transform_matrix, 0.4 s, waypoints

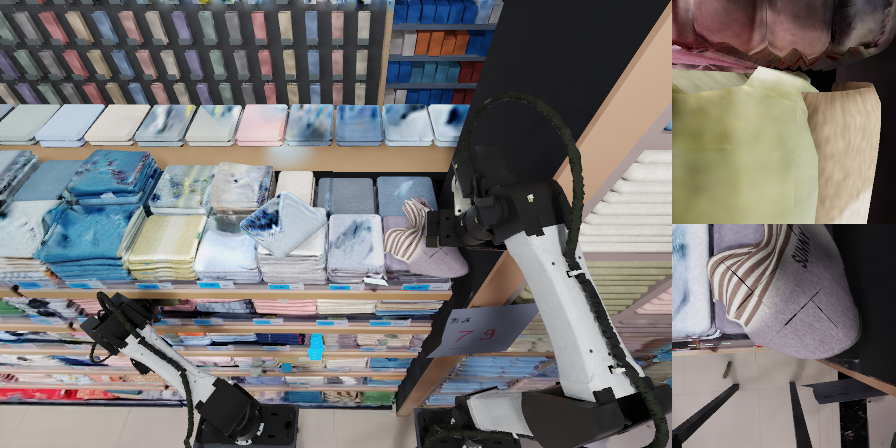R 281 -179 551, 48 -2 -88, -2 -100 1, 93. L 359 630 151, 95 30 -10, 8 5 100, 44. Camera -122 37 1072, 63 2 -77, 3 -100 0
right matrix: 0.877 -0.022 0.479 0.281 -0.016 -1.000 -0.016 -0.179 0.480 0.006 -0.877 0.551; gripper: 0.093
left matrix: -0.304 0.084 0.949 0.359 0.952 0.052 0.301 0.630 -0.024 0.995 -0.096 0.151; gripper: 0.044

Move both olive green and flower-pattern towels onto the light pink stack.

left matrix: -0.305 0.081 0.949 0.352 0.951 0.064 0.301 0.630 -0.036 0.995 -0.097 0.157; gripper: 0.062
